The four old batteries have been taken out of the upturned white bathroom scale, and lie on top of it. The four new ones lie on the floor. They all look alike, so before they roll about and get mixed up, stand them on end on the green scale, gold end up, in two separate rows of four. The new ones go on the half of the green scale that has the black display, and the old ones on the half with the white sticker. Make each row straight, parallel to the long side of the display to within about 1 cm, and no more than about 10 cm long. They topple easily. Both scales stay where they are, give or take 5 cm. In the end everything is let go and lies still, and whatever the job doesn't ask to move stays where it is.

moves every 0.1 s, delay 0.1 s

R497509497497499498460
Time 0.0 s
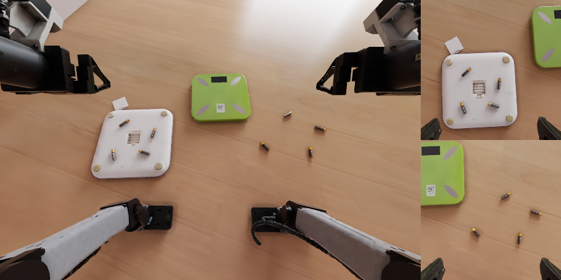C568 R571562308500588547600502497093 L433563307501586551600498501094

R494517494495498496460
R487539489482489492460
R482552485472481489474
R480564487465476488483
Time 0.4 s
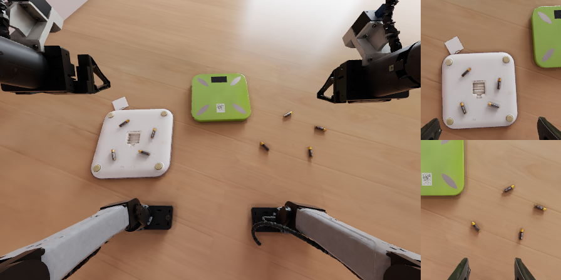C568 R568570307500593538600498503038 L433563307501586551600498501094

R481575489459474487500
R482578492461475488500
R482576494465477489500
R483576496473481491500
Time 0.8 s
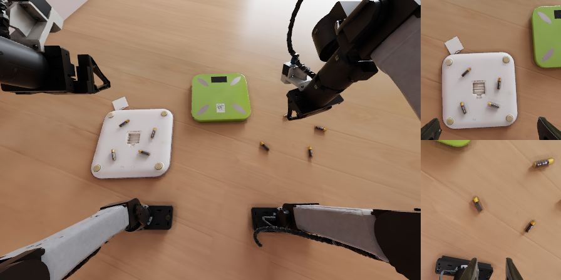C568 R560594306505600499595495531028 L433563307501586551600498501094

R484576499480484493500
R488569499488490496500
R491561499494495498500
R496544493496498498500
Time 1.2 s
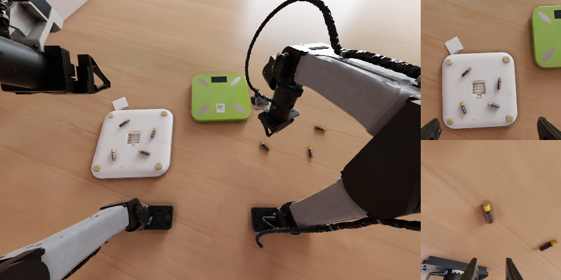C568 R554617305512597478589499545028 L433563307501586551600498501094

R499532488494498498500
R500517489495499498500
R501509491496499498500
R501503492496499498500
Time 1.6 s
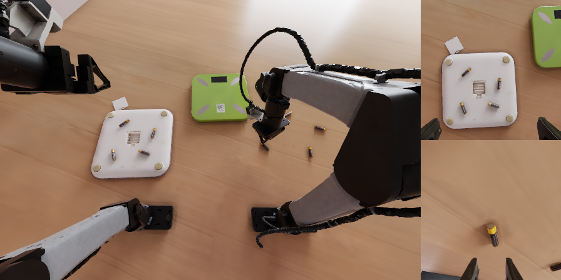C568 R553629304513596476588500547028 L433563307501586551600498501094

R501501492496499498500
R501500491495499498500
R502501490495499498500
R502500490495500498500
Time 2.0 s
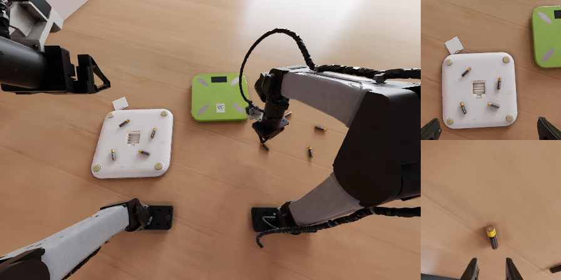C568 R553630304514596476588499547028 L433563307501586551600498501094

R502500491496500499500
R501500493496500499500
R501500495
R500500497
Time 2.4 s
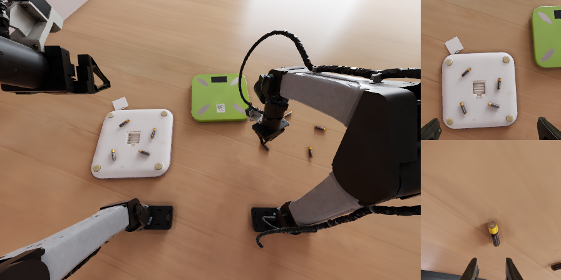C568 R553630302515595473588500548028 L433563307501586551600498501094

hold
hold
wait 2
R502509507503492501500
R503518514505484501500
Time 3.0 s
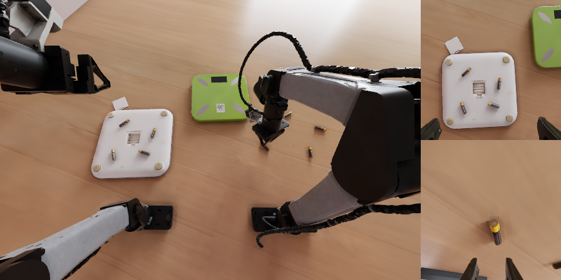C568 R554630301515595472588500548028 L433563307501586551600498501094

R504525512504485501500
R503526509503488501500
R501521505502493500500
R501514502501496500500
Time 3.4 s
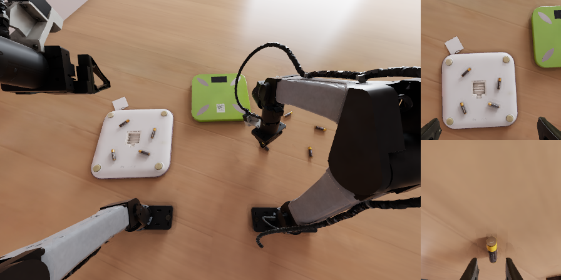C568 R555636302518595474582500557028 L433563307501586551600498501094

R500508504502497500500
R500505505
R500504505
R500503504
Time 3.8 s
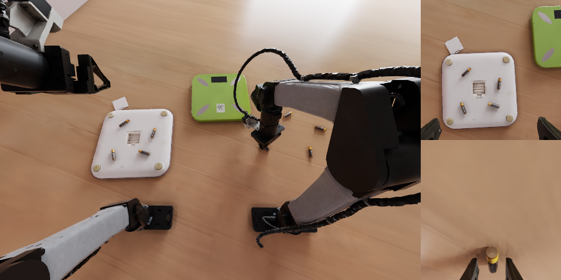C568 R555638301519595474581500558028 L433563307501586551600498501094

R499503504
R499503503
R499503503
R500502502
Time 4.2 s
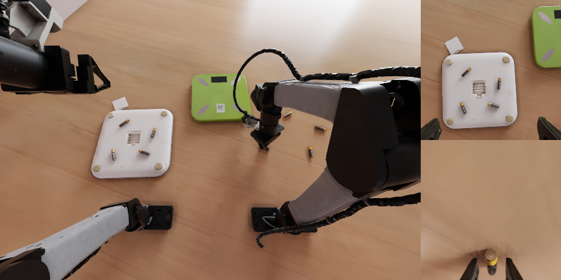C568 R555638302519595475581500559028 L433563307501586551600498501094

hold
hold
hold
hold
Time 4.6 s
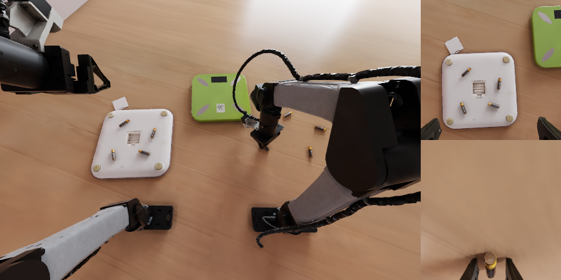C568 R554639302519595476580499560028 L433563307501586551600498501094

hold
R500500500499500500472 L500500500500500500460
R500500499499500500472 L500500500500500500460
R500500499500500501489 L500500500500500500460
R500500499500501501491 L500500500500500500473
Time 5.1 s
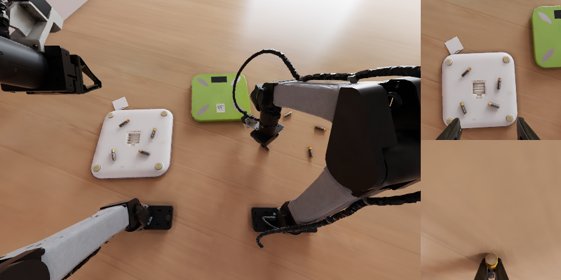C568 R555639302519595476580499560009 L433563307501586551600498501050

R500500499500501501491 L500500500500500500483
R499500499500501501491
hold
hold
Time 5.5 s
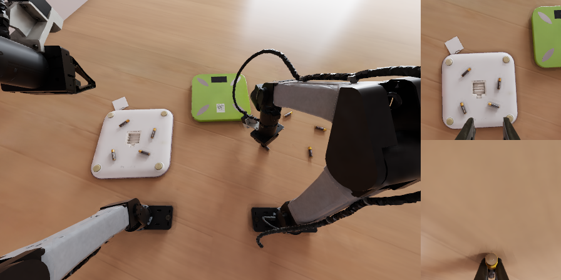C568 R555639302519595476580499560009 L433563307501586551600498501029

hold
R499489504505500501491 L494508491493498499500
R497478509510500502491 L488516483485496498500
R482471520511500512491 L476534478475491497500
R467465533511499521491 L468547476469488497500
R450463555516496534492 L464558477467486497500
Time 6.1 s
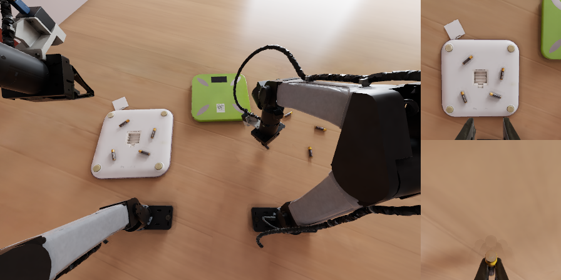C568 R553635304515597481580500560004 L428569304500592538600497508029

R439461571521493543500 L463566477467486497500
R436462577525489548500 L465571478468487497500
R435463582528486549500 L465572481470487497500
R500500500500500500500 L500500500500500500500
